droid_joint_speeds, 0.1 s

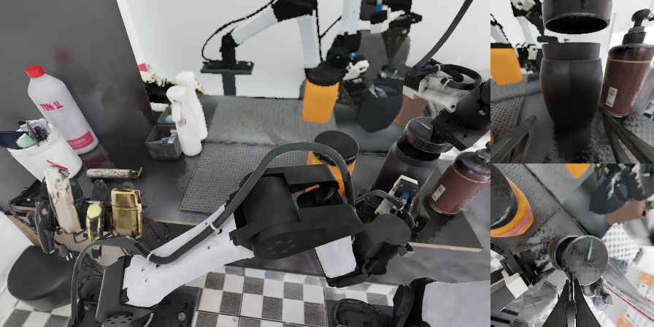R joints -18 73 70 -58 -7 -60, 297 -307 218, 49 -3 -87, 59 -72 36, 5. L joints -73 149 76 72 -45 1, 281 -280 57, 88 -47 1, -47 -88 -2, 91. Camera -105 -2 539, 69 10 -72, 10 -99 -4

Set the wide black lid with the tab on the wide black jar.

[0.09, -0.48, -0.44, 0.27, 0.03, 0.11, 1.00, 0.00, 0.00, 0.00, 0.00, 0.00, 0.00, 0.00]
